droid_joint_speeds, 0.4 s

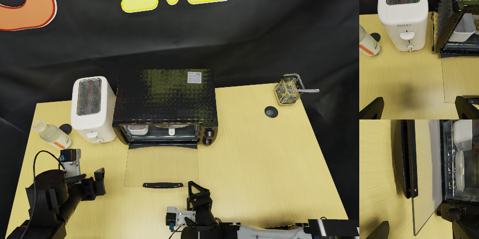R joints 84 98 41 4 52 -28, 167 2 67, 82 30 -49, 54 -10 84, 79. L joints -8 42 46 -48 -4 -4, 236 309 200, 70 -3 -71, -4 -100 1, 92. Camera 75 38 835, 44 -3 -90, -9 -100 -1

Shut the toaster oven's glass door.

[-0.01, 0.00, -0.03, 0.06, 0.00, -0.04, 0.13, 0.00, 0.00, 0.00, 0.00, 0.00, 0.00, 0.00]
